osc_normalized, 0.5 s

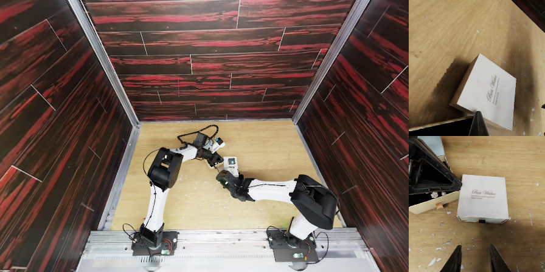R 293 -62 61, 75 0 -66, 3 -100 4, 33. L 394 -24 43, -1 -83 -56, -83 -31 47, 0. Camera -112 61 892, 63 1 -78, -1 -100 -3

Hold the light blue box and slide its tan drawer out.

[-0.007, -0.008, -0.013, -0.006, 0.001, -0.007, 0.27, -0.011, -0.013, -0.024, 0.007, 0.003, 0.000, 1.00]
